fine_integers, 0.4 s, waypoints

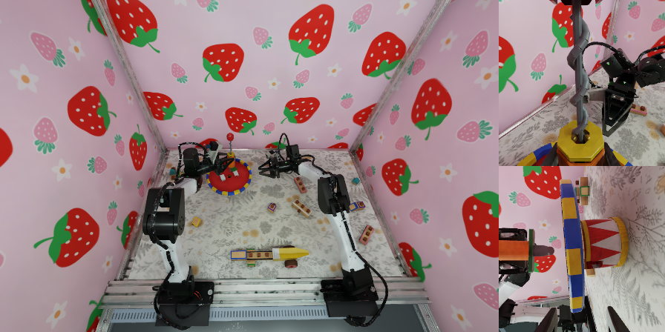R 513 5 98, -9 98 -17, 1 -17 -99, 38. L 495 155 218, 53 -84 -10, -84 -54 8, 32. Camera -114 86 904, 63 -2 -78, -2 -100 2
51270,544,9838,-17416,-787,748,3814,49548,15473,21781,17192,-8559,14919,3158

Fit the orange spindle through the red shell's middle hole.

50638,899,9661,-17153,-1028,983,3770,48604,16719,22370,15615,-9171,15997,0
